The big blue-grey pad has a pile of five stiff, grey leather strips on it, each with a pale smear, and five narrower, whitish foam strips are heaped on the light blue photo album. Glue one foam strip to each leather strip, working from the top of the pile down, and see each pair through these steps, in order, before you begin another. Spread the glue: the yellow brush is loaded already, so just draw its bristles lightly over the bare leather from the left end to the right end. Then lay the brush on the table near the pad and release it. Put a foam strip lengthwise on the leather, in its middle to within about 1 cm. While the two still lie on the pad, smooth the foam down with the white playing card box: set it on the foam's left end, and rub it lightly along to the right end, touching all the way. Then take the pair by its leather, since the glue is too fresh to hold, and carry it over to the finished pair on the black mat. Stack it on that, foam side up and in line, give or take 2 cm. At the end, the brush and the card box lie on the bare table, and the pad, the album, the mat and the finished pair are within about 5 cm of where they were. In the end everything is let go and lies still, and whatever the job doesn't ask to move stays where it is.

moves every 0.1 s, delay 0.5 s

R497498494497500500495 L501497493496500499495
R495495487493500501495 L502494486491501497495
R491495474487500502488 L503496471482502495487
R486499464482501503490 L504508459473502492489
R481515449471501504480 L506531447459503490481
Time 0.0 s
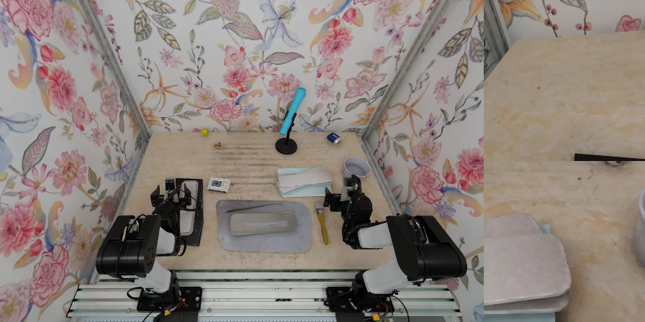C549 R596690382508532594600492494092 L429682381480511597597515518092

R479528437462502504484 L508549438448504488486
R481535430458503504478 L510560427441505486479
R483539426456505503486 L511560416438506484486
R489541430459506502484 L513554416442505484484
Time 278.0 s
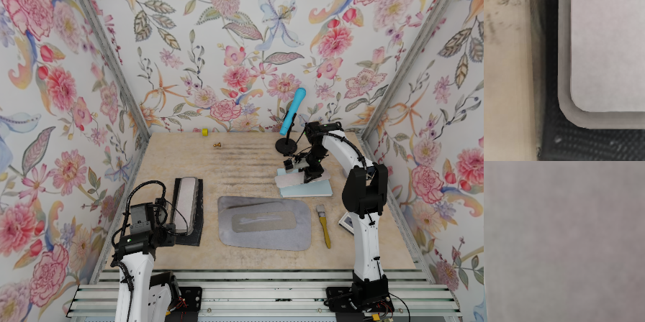C549 R557690391480598494480502598057 L433688335498586551600500504038

R449514462503512501500
R454515466503512501500
R466521478503511501500
R476527487503510501500
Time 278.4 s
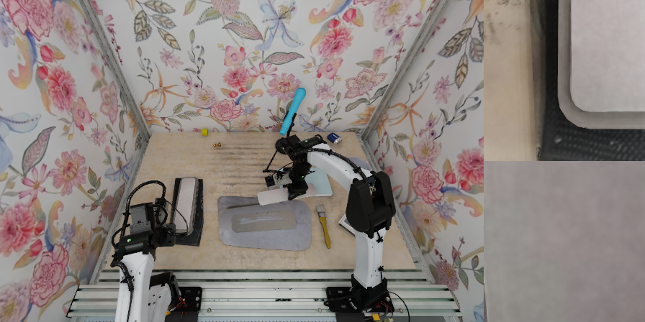C549 R538690371481598492481504598057 L433688335498586551600500504038

R487527497503508502500
R494524504503507502500
R496516507503505502500
R496510506503503501500
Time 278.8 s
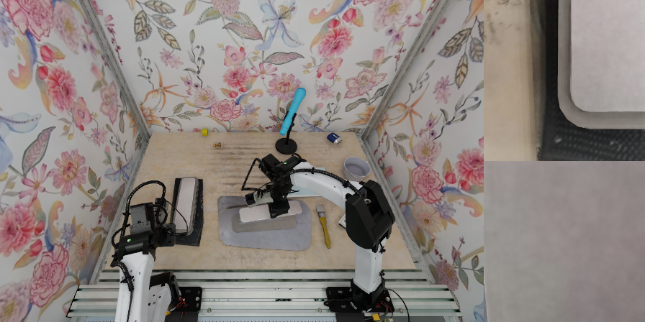C549 R521695356482598494486504599057 L433688335498586551600500504038

R497508504
R499508503
R501508502
R501508502
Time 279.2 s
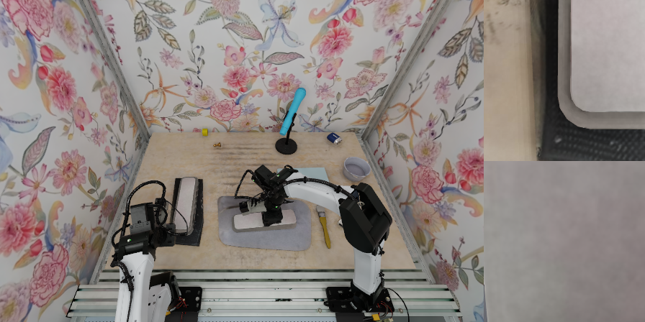C549 R519701354480598496491502600057 L433688335498586551600500504038

R501508501
R500506500
R501505500
R501504500
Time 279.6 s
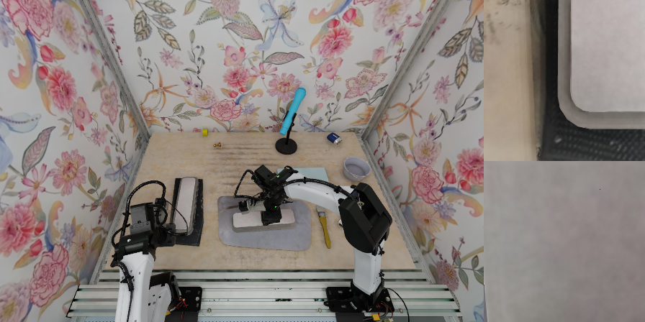C549 R518701355479598498492500600057 L433688335498586551600500504038

R501504499
R501504499
R501503499
hold
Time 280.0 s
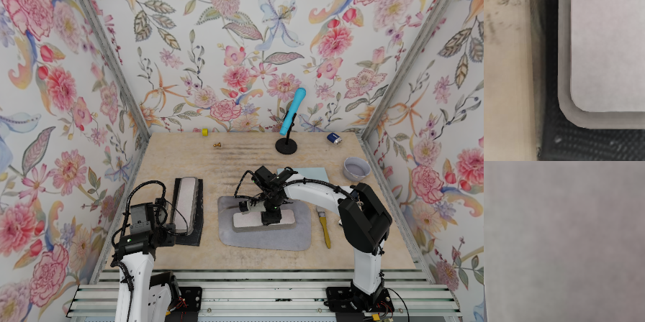C549 R519702355480598499493500600057 L433688335498586551600500504038

hold
hold
hold
R499505500
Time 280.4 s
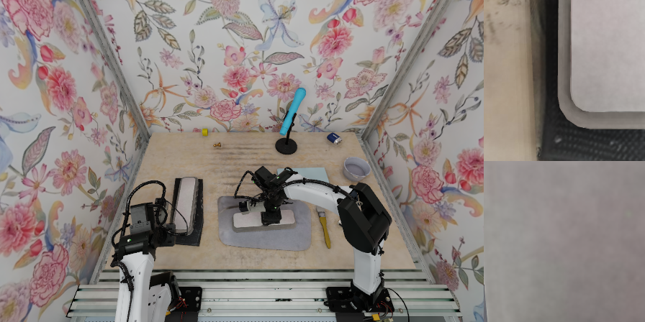C549 R519703355480598499493500600057 L433688335498586551600500504038

R499510501
R500513500
R500514501
R499509501
R498504502
R498501501
hold
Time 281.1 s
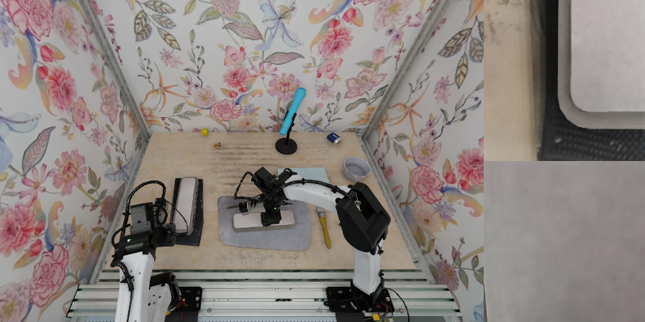C549 R519705355480598498493500600057 L433688335498586551600500504038

hold
hold
hold
R501500500499500500517
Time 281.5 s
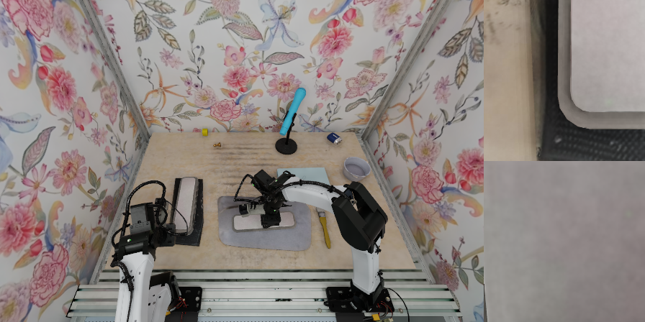C549 R519707356480598499493500600057 L433688335498586551600500504038

R500499500499500500517
R500499500500500500511
hold
hold
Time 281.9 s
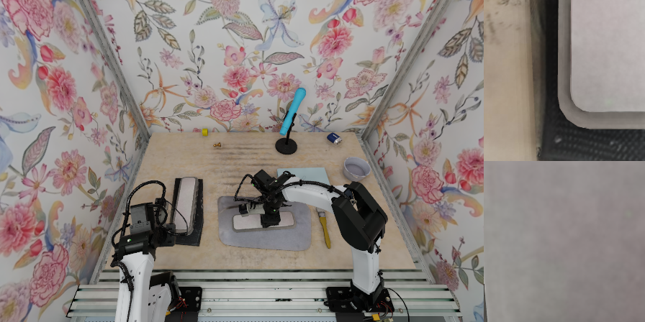C549 R518707356480598499493500600057 L433688335498586551600500504038

hold
hold
hold
R500491500
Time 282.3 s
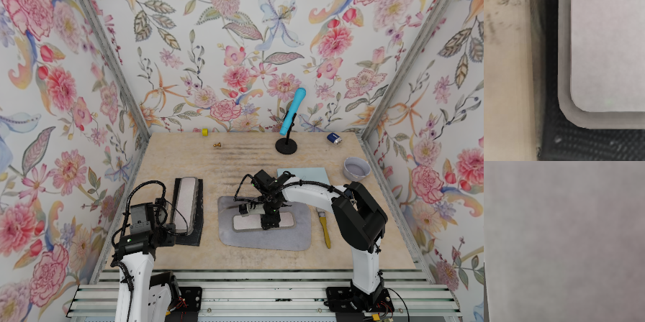C549 R519707356480598499493500600072 L433688335498586551600500504038

R500483500
R503463500
R505444502
R526439500503506505500
R547440498504513508500
R571460494504520510505
R580481492503522511505
R580499493503523512505
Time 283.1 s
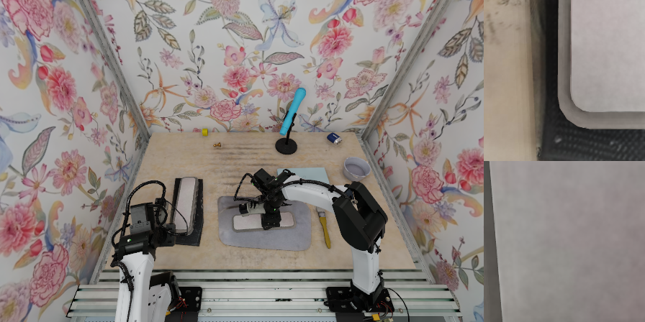C549 R519703355482598497493502600072 L433688335498586551600500504038

R575505497506523514500
R570503502509521515500
R569502504511519515500
R569499505512518515505
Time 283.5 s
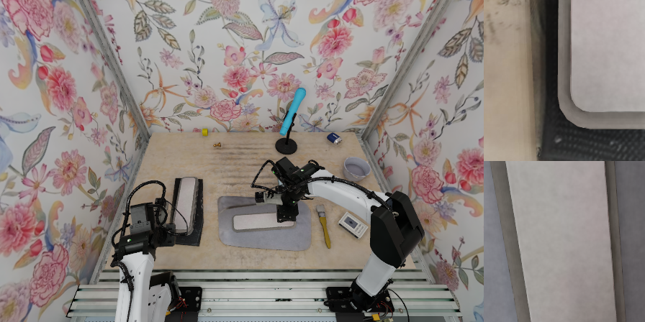C549 R540689354475597504512498599076 L433688335498586551600500504038

R570500504512517514505
R565498502511515513500
R561497501512512512500
R548497501511508510500
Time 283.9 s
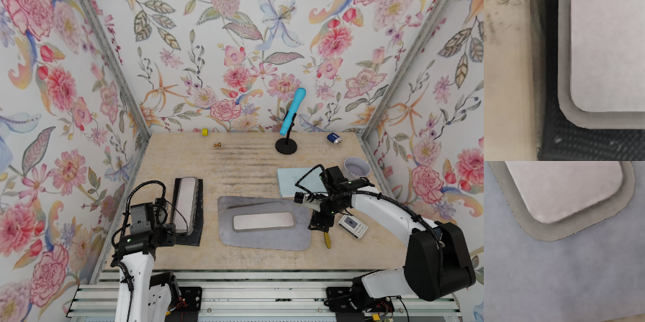C549 R568694350469594514542500591079 L433688335498586551600500504038

R539499500509506509500
R524498501507502507500
R516495503507500505500
R507492505507498503500
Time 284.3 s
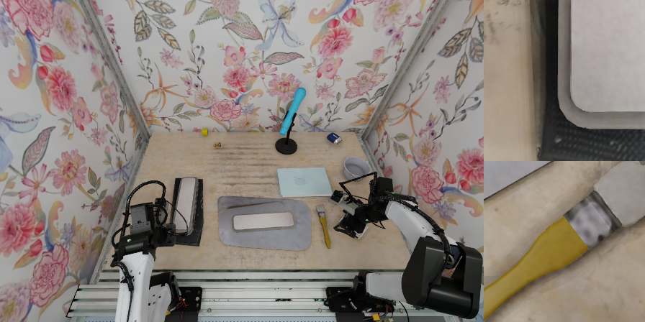C549 R595695350465588531566500575083 L433688335498586551600500504038

R502491506506498502500
R499491505505498502500
R499492505504499501500
R499492504503499501500
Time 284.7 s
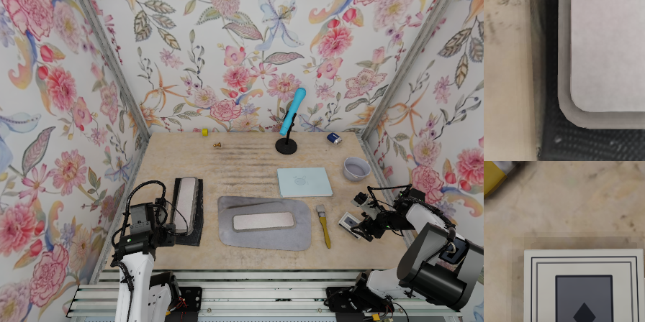C549 R606697348462585537573503569083 L433688335498586551600500504038

R499492504503499501500
R500493504503499501500
R499495502
R499498500
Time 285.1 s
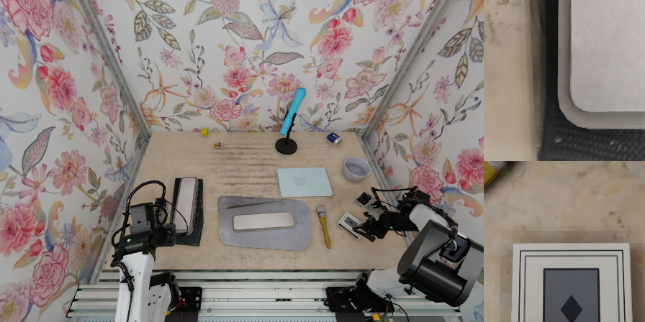C549 R607697349461584539572502569083 L433688335498586551600500504038

hold
hold
hold
R498504503
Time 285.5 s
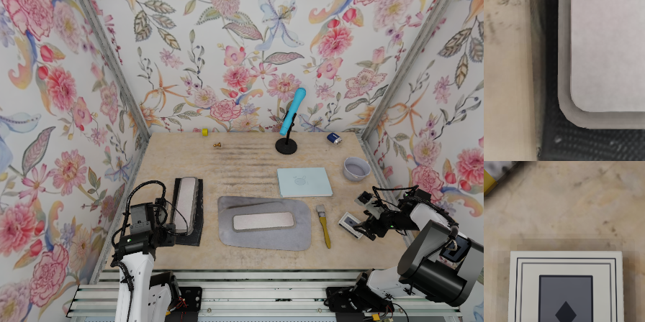C549 R607695350460582540571501570083 L433688335498586551600500504038

R494508506
R489516511
R484525514
R484531514
R489533514498504500500
R496528512499505499500
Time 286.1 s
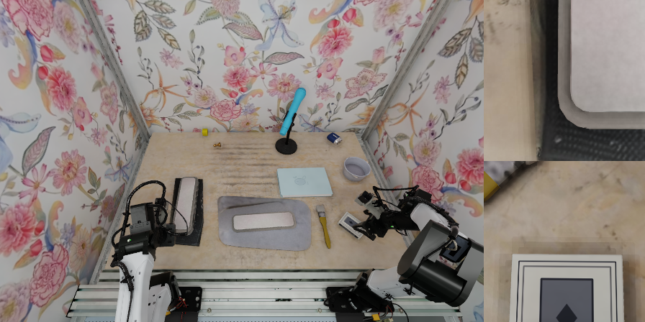C549 R607695350460582541571500570083 L433688335498586551600500504038

R499523510500504498500
R502516506500504498500
R502512503499503498500
R502510501498502498500
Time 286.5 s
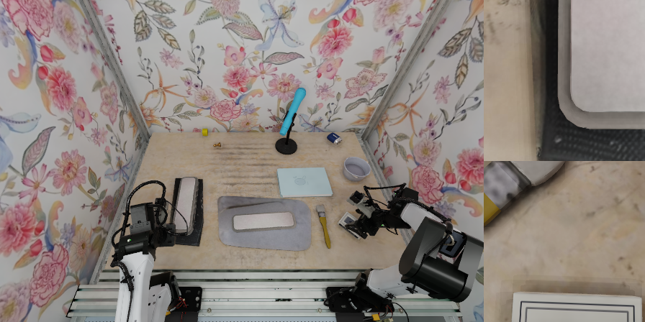C549 R601701354457581540570501572083 L433688335498586551600500504038

R501510499498502498500
R500510498497502498500
R500510498497501498500
R500509497497501499500
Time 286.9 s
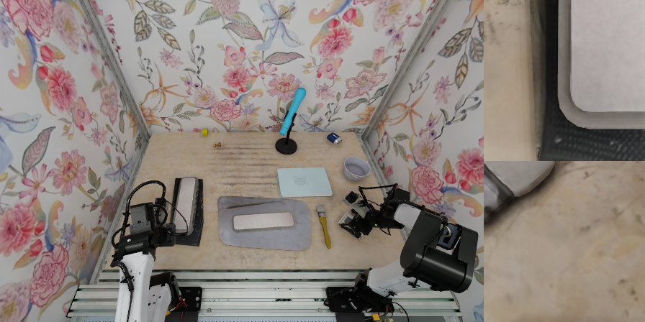C549 R601705356458581542571500570083 L433688335498586551600500504038

R501506498
R501503499
hold
hold
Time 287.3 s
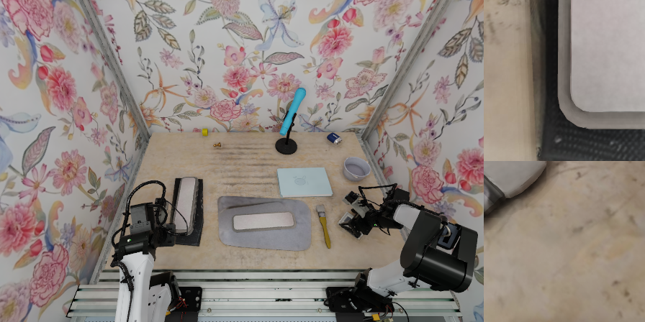C549 R600706356459581542572500570083 L433688335498586551600500504038

hold
hold
R500500500500500500470
R500499500500500500470
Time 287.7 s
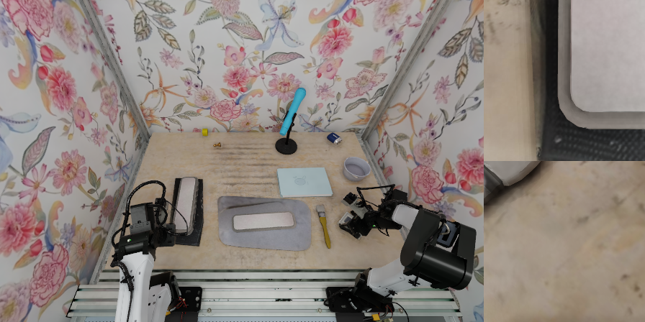C549 R601707356460582541572501569083 L433688335498586551600500504038

R500499500500500500483
R500499500500500500490
R500499500501500500490
R500499500501500500490
hold
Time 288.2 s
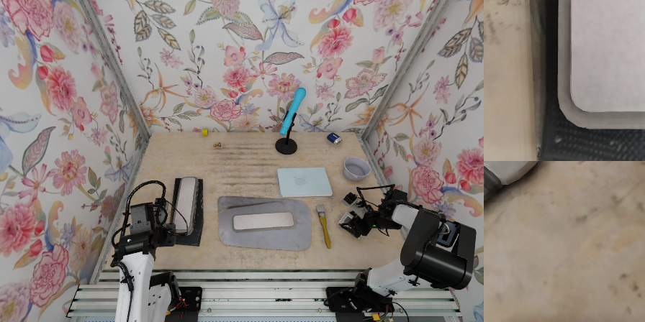C549 R601707356460582541572501569064 L433688335498586551600500504038

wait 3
R500493500500499500490 L506503500
R499486500500498499490 L512505500502499500500
R499470501500495498490 L523510501504497501500
R499455503500494497490 L529515500505494501500
R485448506501490495490 L534518502506490501500
R468451502500488495490 L533517504507485500500
R443472496496487495490 L531517507510481500500
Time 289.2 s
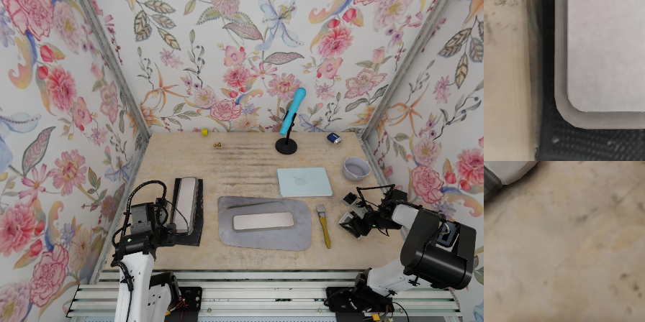C549 R601707355460583540572502569064 L435688335500586551600500501038

R432489494494490495490 L530516510511479500500
R428499497495493495490 L530515511513478500500
R430503500496496494490 L531513513514478499500
R433502505498497494490 L532511514515480498500
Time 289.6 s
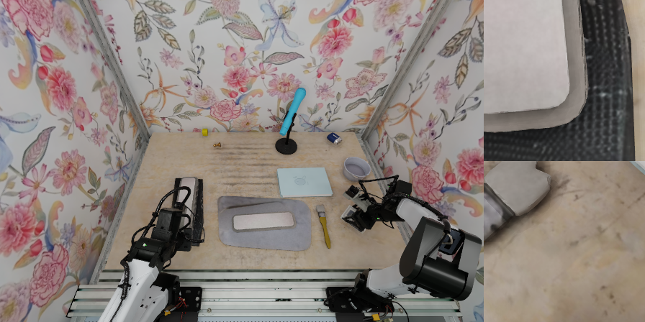C549 R597694358460583539566496575064 L450693333504585553600500493038

R432500511500498493490 L533508515516481496500
R431499516501498494490 L529504515516485495500
R428495521503498494490 L524501515515487493500
R426493522504498495490 L512504513512490495500
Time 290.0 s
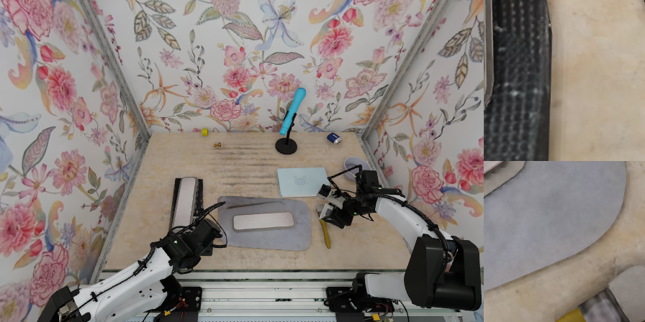C549 R571692355458587525549499587064 L464701332496583556600504500038

R424494520504497496490 L505508511509492497500
R423495518504497496490 L501509509507495498500
R423496516503496496490 L498511506505497500500
R426496514502495496490 L494509503504498502500
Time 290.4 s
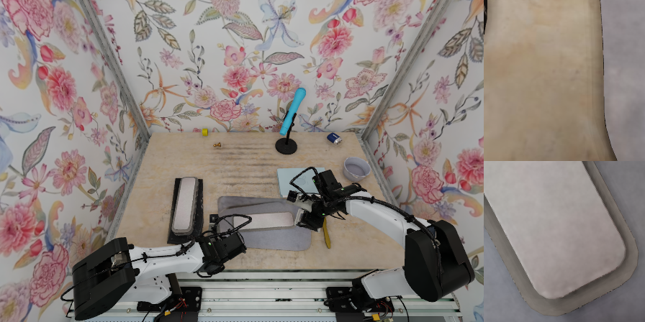C549 R547695353462591515538500593064 L474707333490578561599505511038

R431497511501495495490 L491508500502498503500
R445504508501496495490 L489508497500499504500
R456510505500497495490 L488508496499499505500
R476519504500499495490 L488508496499499505500
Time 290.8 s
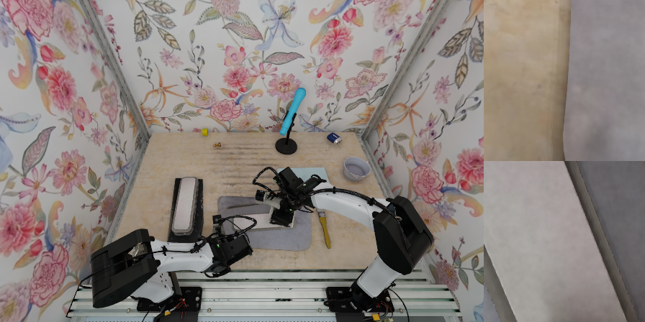C549 R521696357466593513528498596064 L478710336491575565599498516038

R488523505500501496490 L487508495499499505500
R496520505 L487508495498499506500
R496515506 L489507495498500505500
R496510507503501501490 L489507495497500505500
